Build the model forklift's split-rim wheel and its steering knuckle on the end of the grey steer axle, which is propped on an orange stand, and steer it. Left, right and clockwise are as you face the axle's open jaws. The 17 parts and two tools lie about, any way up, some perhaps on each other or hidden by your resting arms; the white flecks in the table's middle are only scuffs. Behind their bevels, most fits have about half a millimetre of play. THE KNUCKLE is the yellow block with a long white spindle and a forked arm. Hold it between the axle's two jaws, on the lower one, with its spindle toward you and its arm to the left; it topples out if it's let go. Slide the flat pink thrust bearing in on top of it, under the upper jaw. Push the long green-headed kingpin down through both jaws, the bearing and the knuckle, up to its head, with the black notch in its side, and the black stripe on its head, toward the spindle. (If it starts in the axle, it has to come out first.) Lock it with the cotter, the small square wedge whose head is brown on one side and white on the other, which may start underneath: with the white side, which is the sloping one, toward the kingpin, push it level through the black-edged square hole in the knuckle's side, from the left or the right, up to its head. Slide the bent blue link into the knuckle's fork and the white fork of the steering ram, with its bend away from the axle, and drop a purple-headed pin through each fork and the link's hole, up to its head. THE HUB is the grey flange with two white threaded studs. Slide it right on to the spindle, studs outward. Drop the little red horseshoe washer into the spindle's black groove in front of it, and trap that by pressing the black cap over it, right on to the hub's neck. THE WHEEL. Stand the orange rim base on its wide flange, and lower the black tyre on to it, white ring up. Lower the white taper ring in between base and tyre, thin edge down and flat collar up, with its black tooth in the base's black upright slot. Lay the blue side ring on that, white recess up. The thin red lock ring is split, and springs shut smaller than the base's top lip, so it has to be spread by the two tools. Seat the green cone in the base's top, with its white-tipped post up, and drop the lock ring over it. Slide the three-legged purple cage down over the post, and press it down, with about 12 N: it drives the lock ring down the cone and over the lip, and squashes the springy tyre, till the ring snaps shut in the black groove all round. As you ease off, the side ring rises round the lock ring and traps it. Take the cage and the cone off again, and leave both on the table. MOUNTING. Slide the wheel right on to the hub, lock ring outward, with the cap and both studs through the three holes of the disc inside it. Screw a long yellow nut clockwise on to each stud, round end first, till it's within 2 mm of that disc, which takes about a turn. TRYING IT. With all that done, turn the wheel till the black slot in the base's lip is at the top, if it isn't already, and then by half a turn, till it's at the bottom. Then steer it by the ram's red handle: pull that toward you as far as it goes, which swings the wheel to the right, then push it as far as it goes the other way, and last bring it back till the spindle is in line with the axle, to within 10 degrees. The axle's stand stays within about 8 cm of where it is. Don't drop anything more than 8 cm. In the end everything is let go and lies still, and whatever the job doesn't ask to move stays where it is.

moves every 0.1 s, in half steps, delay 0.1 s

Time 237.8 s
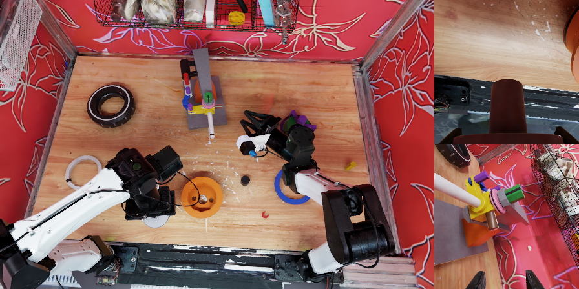C568 R521682344429507570526411536036 L461693275499598480599503511075

R538498484458536517500 L548476577557502519490
R539510483455538517500 L549478581559502518490
R540514480452538516500 L553480586562504516490
R539516478452538516500 L555480589565504513490
R541518479451538517500 L557482592566504510490
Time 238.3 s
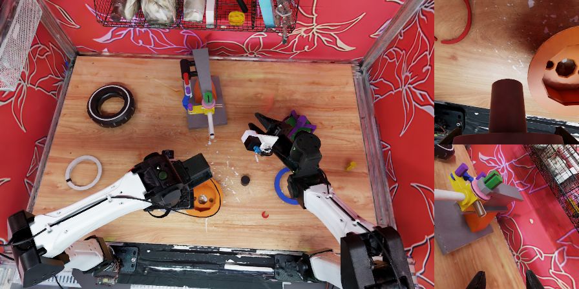C568 R527677339443516581544423546036 L471690284487599509599512507075

R541520479451538517500 L560482592566504510490
R541518479451538517500 L563482593568506511490
R539510478452538516500 L566482593568506511490
R537498479455538517500 L566482590570508510490
R539494478458538517500 L567482592570508507490
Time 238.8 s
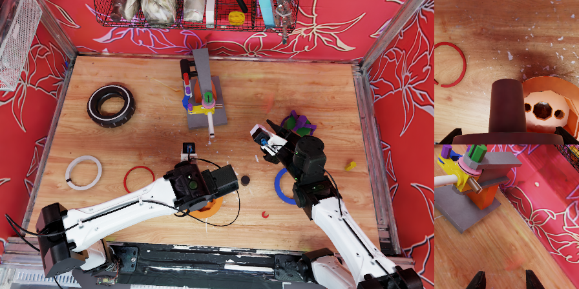C568 R535678334460534585562442553036 L480690296479589540598520506075

R540496477458538517500 L569484591570508507490
R541500474456538515500 L572484591570508507490
R541500474456538515500 L572486588570508507490
R541496471458538517500 L571486584569508505490
R541496469458538517500 L566486578565508506490
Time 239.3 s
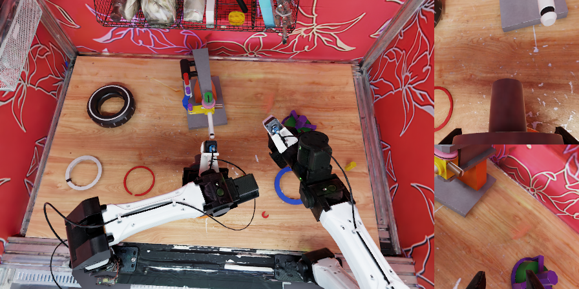C568 R542676330474551582579462549036 L490693308475569568596526508075

R543496467458538517500 L562486571559510505490
R540494467458538517500 L546482553545508503490
R543496467458538517500 L532476536534506502490
R539500468459536516500 L518476524526502501490
R534506472461532512500 L513482518520502503490
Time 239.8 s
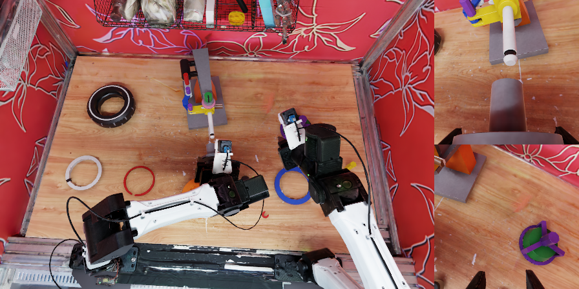C568 R548672324484567573591482537036 L498694316477553582596526510075

R528512474464526509500 L511486514517502502490
R519510483475518507500 L510488513515502504490
R518506487479516506500 L507490510512500503490
R516502491482514506500 L505494506510500503490
R515496494482514506500 L502494503
